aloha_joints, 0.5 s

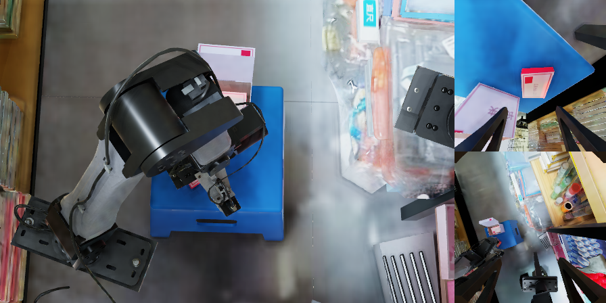R joints 15 78 100 -85 7 14, 277 -175 783, 46 0 -89, -1 -100 0, 92. L joints -35 122 35 -1 -14 93, 218 136 338, 16 19 -97, -78 62 0, 77. Camera -9 0 1459, 22 7 -97, 34 -94 1
[-0.614, 2.135, 0.606, -0.012, -0.239, 1.626, 0.84, 0.254, 1.365, 1.751, -1.486, 0.128, 0.237, 1.00]

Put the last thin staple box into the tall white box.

[-0.615, 2.207, 0.619, 0.090, -0.234, 1.654, 0.84, 0.254, 1.365, 1.751, -1.486, 0.128, 0.237, 1.00]
